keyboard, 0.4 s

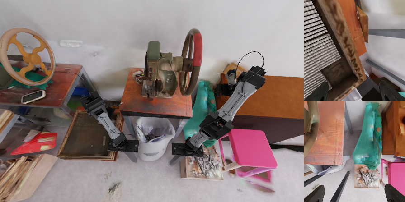R 430 605 443, 0 89 46, 100 4 -6, 92. L -340 995 492, 10 87 49, 34 -49 80, 76. Camera 916, 1 85 53, 100 -1 0

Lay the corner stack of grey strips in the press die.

L> a5 s25 i4 e14 j8 x9
